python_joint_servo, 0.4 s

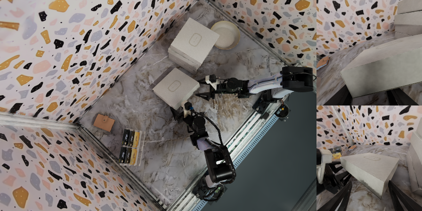R joints 34 96 29 52 0 16, 358 -65 117, 81 54 -24, 48 -84 -26, 79. L joints -38 111 36 59 -27 9, 397 84 78, 95 -17 -25, -24 -93 -27, 57. Camera 367 282 1164, 10 -13 -99, -79 -62 0
right.servo_j([0.591, 1.682, 0.510, 0.911, -0.005, 0.276])
right.gripper.move(0.079)
left.servo_j([-0.663, 1.943, 0.624, 1.037, -0.474, 0.158])
left.gripper.move(0.057)

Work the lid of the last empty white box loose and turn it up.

right.servo_j([0.661, 1.612, 0.521, 0.751, 0.206, 0.700])
right.gripper.move(0.080)
left.servo_j([-0.667, 1.945, 0.626, 1.031, -0.500, 0.150])
left.gripper.move(0.056)
